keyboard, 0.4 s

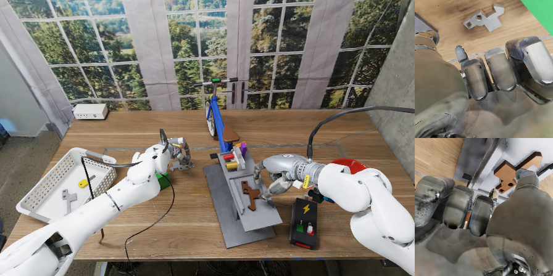R 149 623 414, -26 96 -3, 8 -1 -100, 38, tips -40 -141 239, -37 -190 240, -11 -149 138, 9 -149 135, 27 -154 126. L -70 769 632, 30 96 2, -34 9 93, 30, tips -54 147 233, -52 185 232, -27 152 133, -6 155 129, 17 164 122. Camera 850, 0 71 70, 100 0 0

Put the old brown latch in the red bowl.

R> s1 z2 L> a20 f34 w24 e3 j14 z3
